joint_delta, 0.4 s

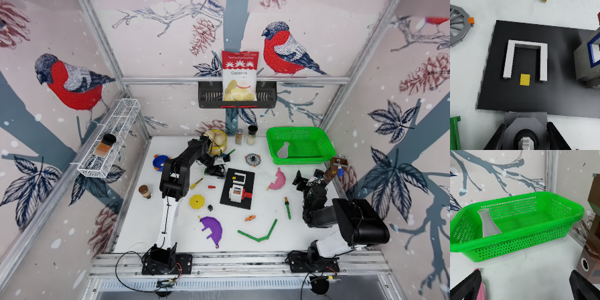R joints -2 90 12 70 15 6, 361 -357 121, 95 -28 -15, -29 -95 -8, 93. L joints -15 137 113 -63 43 81, 428 76 54, -14 -66 -74, -99 14 6, 40. Camera -127 74 901, 65 -1 -76, -1 -100 1

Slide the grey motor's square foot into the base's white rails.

L485512501534539538460
